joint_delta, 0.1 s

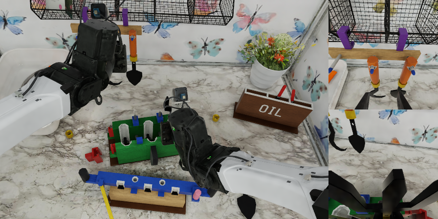R joints 40 96 49 19 26 13, 395 -75 140, 89 16 -42, 18 -98 0, 12. L joints -31 106 91 -10 -27 -14, 506 95 277, 93 -1 -36, -1 -100 2, 38. Camera 1 -4 698, 59 -7 -80, -3 -100 6

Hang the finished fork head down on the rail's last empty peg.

R510476485480511517488 L500500500500500500501
